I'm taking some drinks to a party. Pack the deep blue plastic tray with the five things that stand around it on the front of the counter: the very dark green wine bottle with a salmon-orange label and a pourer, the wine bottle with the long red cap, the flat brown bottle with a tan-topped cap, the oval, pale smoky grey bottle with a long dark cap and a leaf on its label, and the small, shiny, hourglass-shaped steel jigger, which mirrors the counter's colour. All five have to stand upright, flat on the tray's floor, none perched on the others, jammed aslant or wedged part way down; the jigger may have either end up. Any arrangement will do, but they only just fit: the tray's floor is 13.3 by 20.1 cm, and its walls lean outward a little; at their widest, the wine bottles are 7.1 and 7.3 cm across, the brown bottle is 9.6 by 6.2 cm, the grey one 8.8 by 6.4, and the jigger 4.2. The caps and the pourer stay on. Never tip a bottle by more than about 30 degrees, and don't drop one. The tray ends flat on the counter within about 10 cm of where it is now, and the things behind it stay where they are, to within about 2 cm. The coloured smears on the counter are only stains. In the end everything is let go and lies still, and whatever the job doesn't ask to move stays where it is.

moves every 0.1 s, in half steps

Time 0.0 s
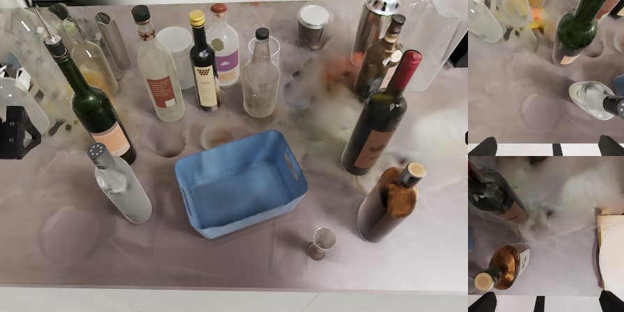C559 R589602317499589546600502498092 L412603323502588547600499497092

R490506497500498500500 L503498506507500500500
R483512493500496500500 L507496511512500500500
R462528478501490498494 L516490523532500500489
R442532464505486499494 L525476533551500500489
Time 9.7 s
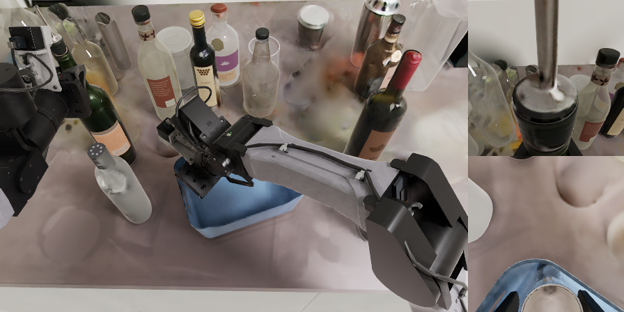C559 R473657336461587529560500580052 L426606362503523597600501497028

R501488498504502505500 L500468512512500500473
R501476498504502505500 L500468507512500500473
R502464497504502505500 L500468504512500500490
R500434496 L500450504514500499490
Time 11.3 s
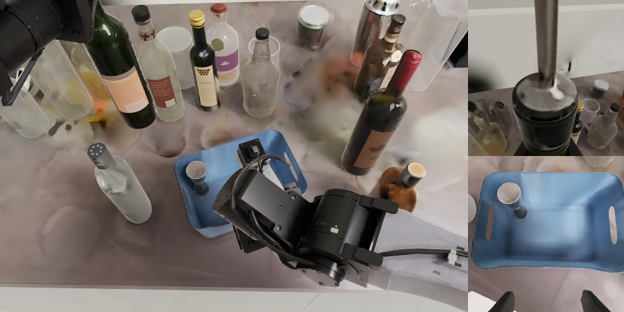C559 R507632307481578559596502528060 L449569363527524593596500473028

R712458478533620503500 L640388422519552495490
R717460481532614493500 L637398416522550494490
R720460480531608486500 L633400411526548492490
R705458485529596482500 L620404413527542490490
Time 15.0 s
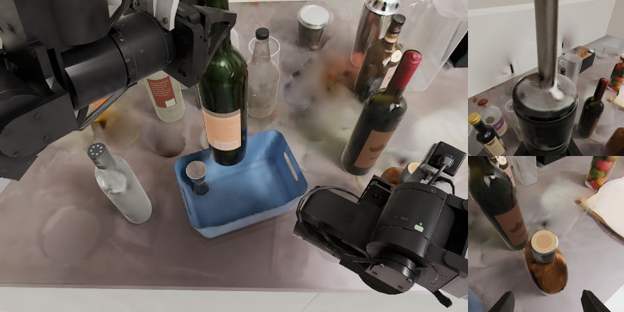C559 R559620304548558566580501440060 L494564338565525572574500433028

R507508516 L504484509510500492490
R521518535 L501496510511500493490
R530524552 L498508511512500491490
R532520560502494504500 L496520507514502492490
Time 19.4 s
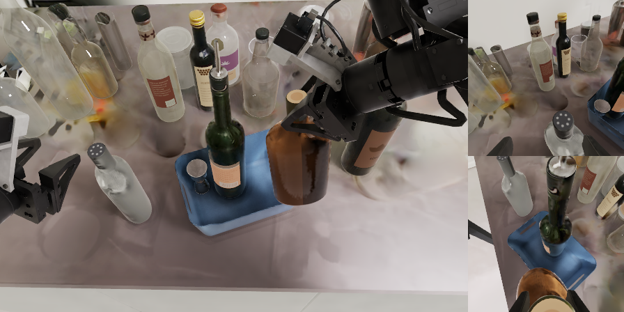C559 R514595324434572522536505593034 L432604318532538587591513461063

R427416485521468535490 L512634475444512497500
R442412489521476535490 L514624471445510496500
R448408493521478535490 L513612466450508494500
R452408495520480537490 L515602462453506493500
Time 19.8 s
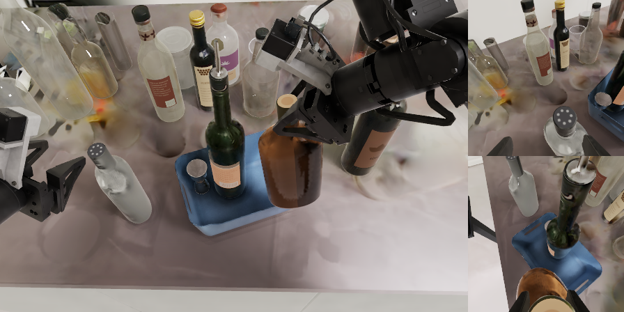C559 R512596323433572519533505594034 L432608320533542585590513459063

R452408495520480537490 L514600460453506493500
R452408495518480536490 L513600461453506493500
R452408495520480537490 L512600460453504493500
R455414494519482534490 L512594460456504493500
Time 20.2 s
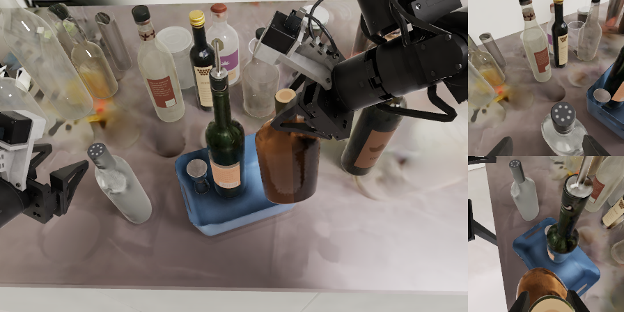C559 R510593323430569520531504595034 L432612320534545582590510457063

R460428493515484530490 L511580462459504495500
R466442494513486526490 L508558466468504495500
R475454499510490522490 L506544469474502497500
R482468503509492517490 L504534473479500497500
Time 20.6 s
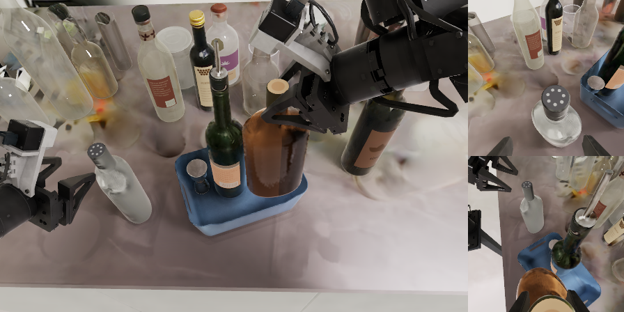C559 R507587322424562519526502597034 L433617317536553577589505455063

R489478503506496510490 L504526477483500497500
R495486501503498506490 L503520483488500497500
R499492502 L503512488492500498500
R499494502 L501506494
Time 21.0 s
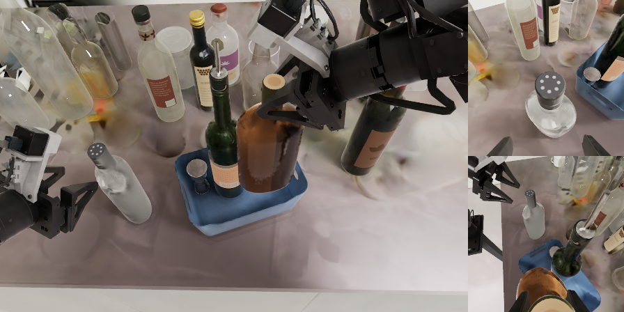C559 R505585323421559518524502597034 L433620315536557574589501455063

R502496501
hold
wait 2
R498498503502500501490
R496498507503498499490
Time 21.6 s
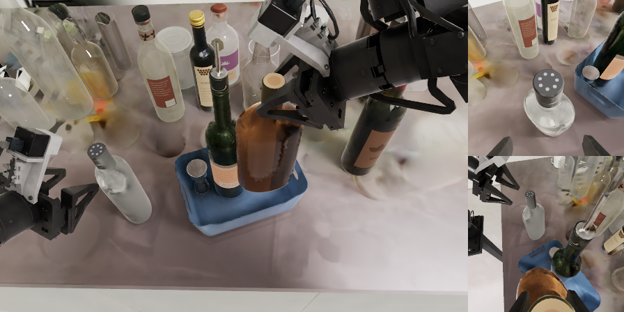C559 R505585323421559518524501597034 L434621315537557573589501455063

R492502514504496500490
R489510519505492499490
R484530523505490499490
R482548527505488496490
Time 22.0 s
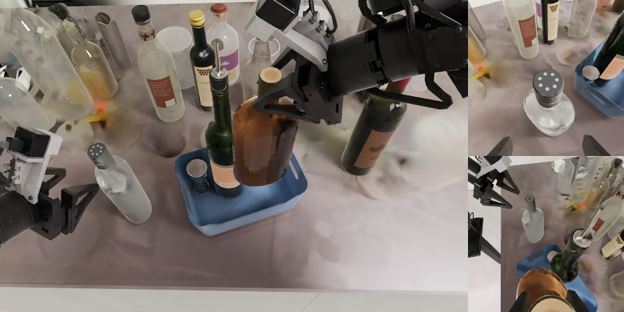C559 R504584324420557518522499598034 L434621315537557573589501455063

R486564524506490497490
R487580522505490496490
R493596517500494496490
R500590507503496495490
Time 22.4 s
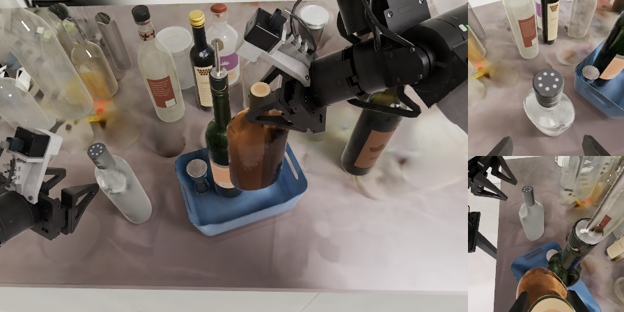C559 R501596327420559514518501598034 L434621315537557573589501455063

R503578502507498500490
R506566497512498503490
R505552491516498505490
R503546490516498505490
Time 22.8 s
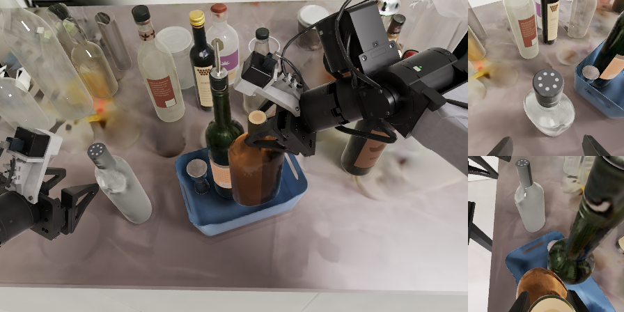C559 R501610327421560513518502598034 L434621315537557573589501455063

R502546489514498504490
R497550489512498503490
R499548490511498502490
R499542490509500501490
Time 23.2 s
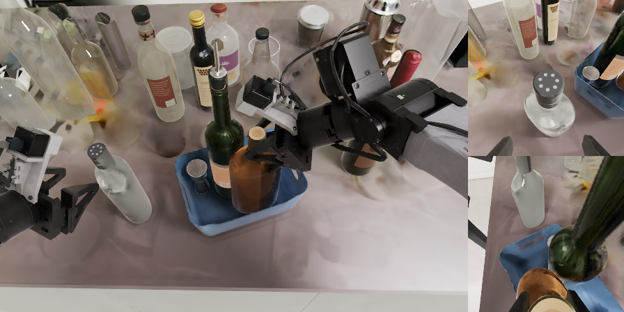C559 R501619327420559514518501598034 L434621315537557573589501455063

R500528488509500501490
R502518489509500501490
R506508490507500500490
R508502491507502500490
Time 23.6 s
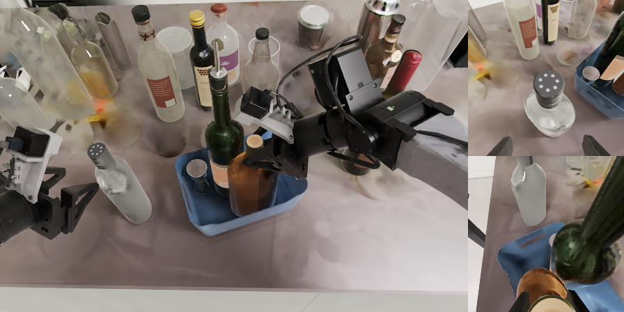C559 R500622326420559513517501599034 L434620315537557574589501455063

R508498491507502500490
R508500491507502500490
R508500491507502500490
R508500491505502499490
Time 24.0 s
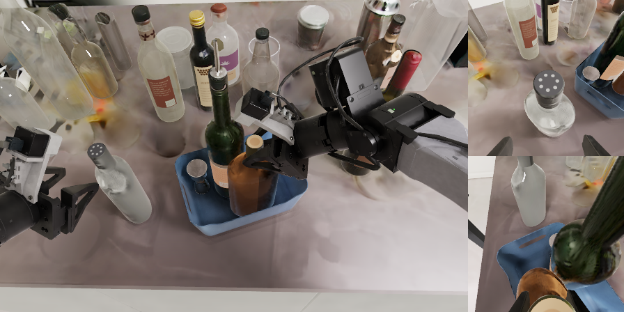C559 R500622326420558514517500599034 L434620315537557574589501455063

R507500492
R506500497
R506506497
R504510498
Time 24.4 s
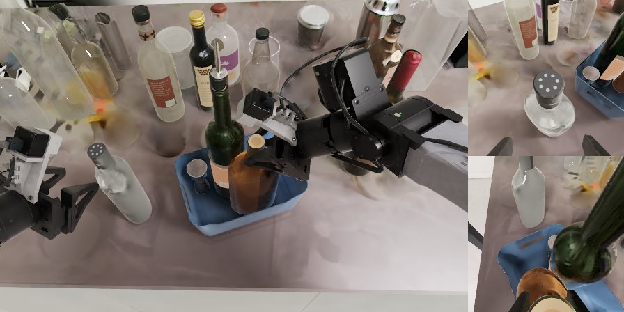C559 R501621325420557516518497598034 L434620315537557574589501455063

R504510498
R503506499
R501504498
R501504498
R501504498
R503508495 L505502507
R504512493500500500490 L509506517
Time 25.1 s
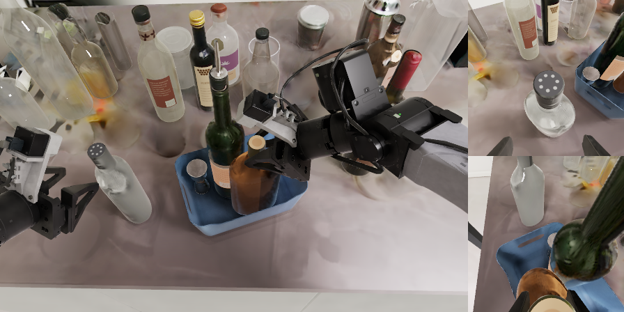C559 R501622325420558516518498598034 L434620315537557574589501454063

R503520490 L519514539
R504524489501500498490 L523522560
R501520494 L523526571499494502500
R500520493 L518522576501490503500
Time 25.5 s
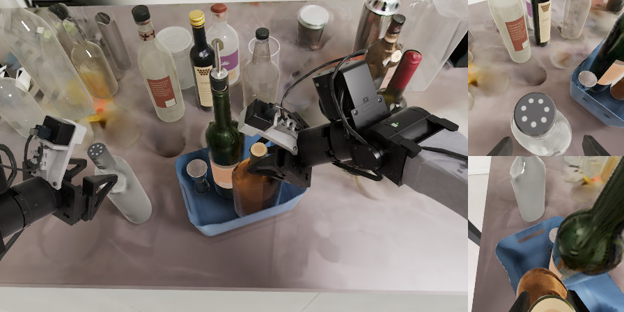C559 R502625324421559517518497598034 L440625322541559570587499451063

R500522493 L508510562505488503500
R500524493 L501502549507488504500
R500522493 L495494532508490502490
R500522493 L492494521505492503490
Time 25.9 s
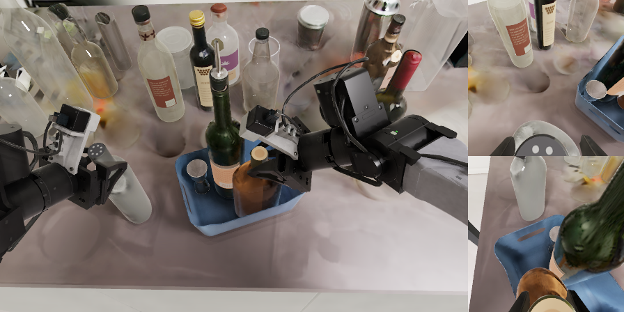C559 R502627324421558518518495598034 L441627328539558571588499453057

R498522496497498498514 L492498514503492502483
R498522496497498498511 L492500509501494503488
R498522496497498498510 L493502508501494503460
R507548492485502489500 L493502508501494503460
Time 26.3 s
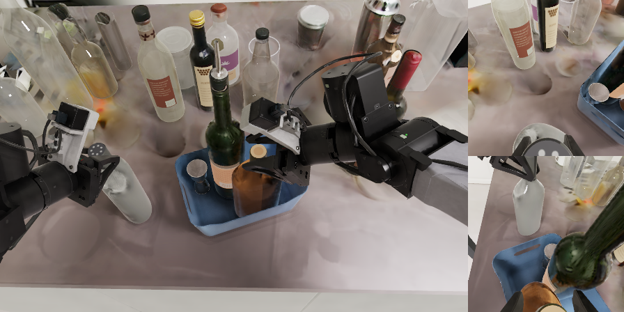C559 R500619324415549521516487598045 L441626329538558572589500454030

R519576490474504480500 L494502506501496503470
R532582489471504478500 L497502505499496502470
R558572483471504478500 L497500505499498502470
R579564476469504477500 L498500503
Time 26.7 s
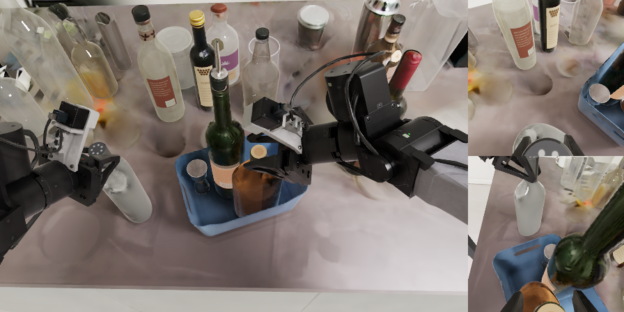C559 R502619325415549521516487598045 L441626329537558573589500454030

R608548473469512482511 L498484508503498502490
R622528465470516487511 L498466511509498501490
R632510464471536497513 L498436515512498500490
R636508468468554502507 L499406518516500500490
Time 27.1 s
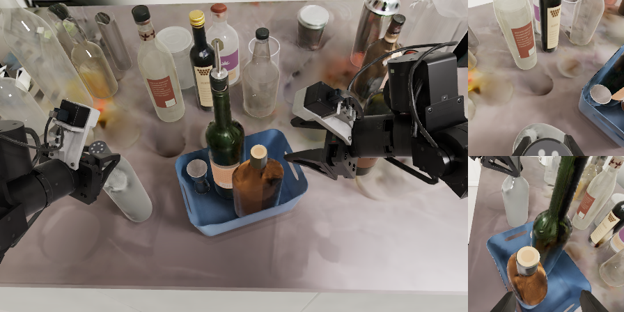C559 R520612325418546533529485594059 L441626330536559572589500455030

R633510478467572509500 L504372514516498500490
R630506492466586515500 L507340508522500499490
R626508511469596517500 L524298502528500496490
R629508529474604517500 L542260504538500490490
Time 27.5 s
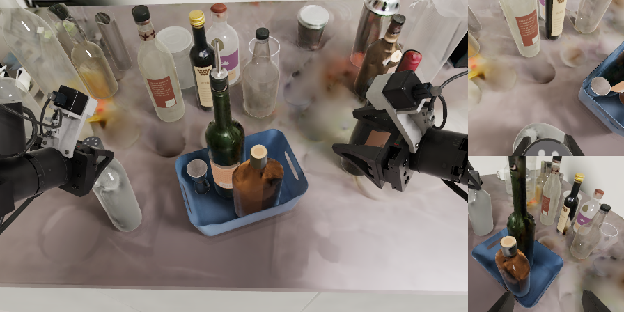C559 R537600322429536561562489578061 L441620328531569566591500458030

R630510543478610517500 L564246501542500487490
R635512554482614519500 L575252495541498485490
R631522560484610516500 L584290487533494482490
R625528564486604513500 L588326480527490481490
